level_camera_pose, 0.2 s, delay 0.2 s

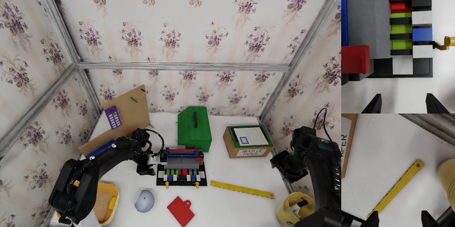R 449 662 298, 7 99 12, 42 8 -90, 47. L -90 774 369, 44 90 0, -2 1 -100, 53. Camera 851, 0 72 70, 100 1 0
R612665324507599512542508410047 L478693342544590500498501400053

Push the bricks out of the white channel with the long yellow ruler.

R610693325502600501499501400048 L478693342544590500498501400054
